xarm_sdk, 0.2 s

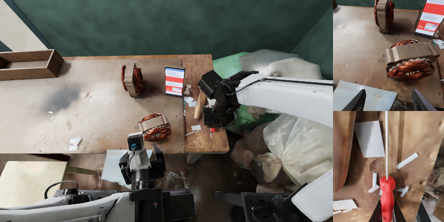R 272 -138 10, -3 -1 -100, 2 -100 1, 16. L 160 111 106, 83 18 -53, 19 -98 -3, 69. Camera 62 21 563, 44 4 -90, 1 -100 -4
right.set_servo_cartesian([272.5, -138.4, 9.6, 179.3, 2.0, 0.9])
right.set_gripper_position(142)
left.set_servo_cartesian([159.6, 110.8, 106.0, -176.3, -57.7, 8.0])
left.set_gripper_position(620)

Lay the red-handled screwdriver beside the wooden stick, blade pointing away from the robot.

right.set_servo_cartesian([280.1, -138.3, 6.6, 179.8, 0.5, 0.4])
right.set_gripper_position(0)
left.set_servo_cartesian([165.2, 106.8, 98.6, -178.0, -63.0, 10.1])
left.set_gripper_position(611)
